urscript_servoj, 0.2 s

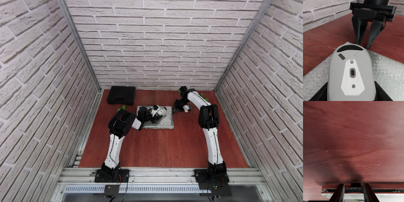R joints 12 144 125 -66 -24 102, 480 -129 22, -1 43 -90, -100 -1 1, 30. L joints -25 127 56 51 29 11, 434 3 41, 52 -80 -30, -84 -55 0, 59. Camera -130 81 879, 64 -2 -77, 0 -100 2
servoj([0.2158, 2.5067, 2.1785, -1.1530, -0.4207, 1.7736]) # right
rq_move(171) # right
servoj([-0.4405, 2.2098, 0.9740, 0.8864, 0.5088, 0.1959]) # left
rq_move(94) # left

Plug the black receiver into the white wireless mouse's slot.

servoj([0.2191, 2.5125, 2.1667, -1.1430, -0.4237, 1.7881]) # right
rq_move(173) # right
servoj([-0.4408, 2.2119, 0.9654, 0.8637, 0.5066, 0.2004]) # left
rq_move(204) # left
